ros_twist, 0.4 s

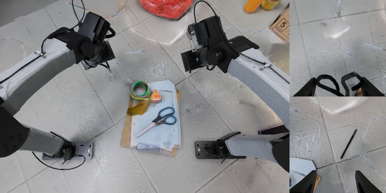R 340 -195 148, 48 4 -88, 28 -95 11, 67. L 356 175 139, 43 7 -90, 36 -93 10, 74. Camera -3 -5 705, 32 0 -95, -1 -100 0

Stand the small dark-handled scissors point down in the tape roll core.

right_twist: {linear: {x: 0.051, y: -0.036, z: -0.141}, angular: {x: 0.18, y: -0.14, z: -0.76}}
right_gripper: {position: 0.068}
left_twist: {linear: {x: -0.088, y: -0.212, z: 0.024}, angular: {x: 0.20, y: -0.62, z: -0.12}}
left_gripper: {position: 0.070}
